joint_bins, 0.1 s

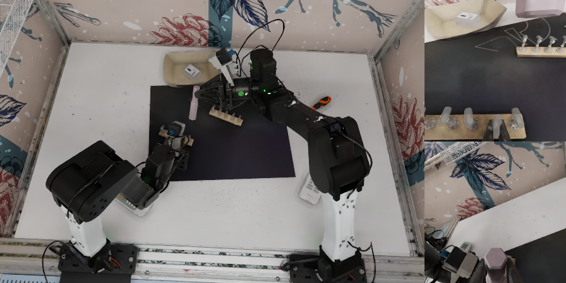R joints 24 128 91 17 -70 7, 425 62 187, -9 99 -11, 90 3 -44, 19. L joints -35 109 24 60 -15 -7, 352 114 29, 86 -28 -43, -31 -95 0, 5. Camera -41 17 891, 42 0 -91, 5 -100 2

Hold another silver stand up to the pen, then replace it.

128 128 128 128 128 128 18 128 128 128 128 128 128 5
